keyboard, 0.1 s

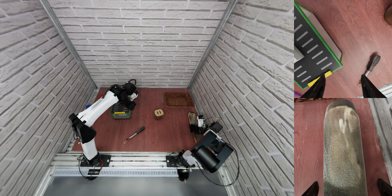R 440 772 300, 4 77 63, 100 -1 -6, 95. L -128 607 395, 8 97 22, 85 5 -53, 61. Camera 810, 1 78 62, 100 -1 0

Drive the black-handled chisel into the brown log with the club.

R> x1 L> d5 f5 s13 k1 e2
